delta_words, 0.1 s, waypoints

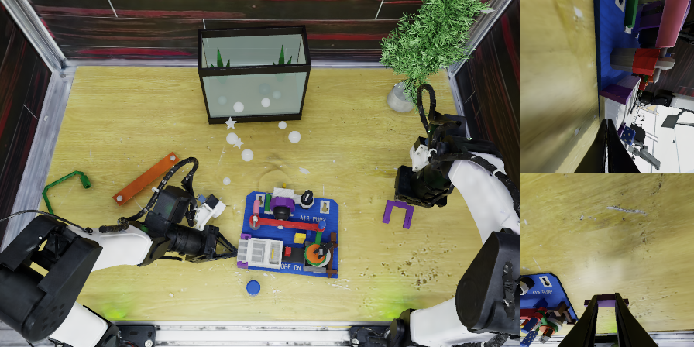R 333 772 296, -8 99 8, 97 9 -23, 23. L -55 832 184, 84 53 -11, 53 -85 -4, 0. Camera 857, 1 91 42, 100 -1 0

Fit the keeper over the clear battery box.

R left 60 up 46 away 32 tipaway 21 ccw 12 tipleft 3 close 11 L right 2 up 1 away 4 tipaway 1 ccw 1
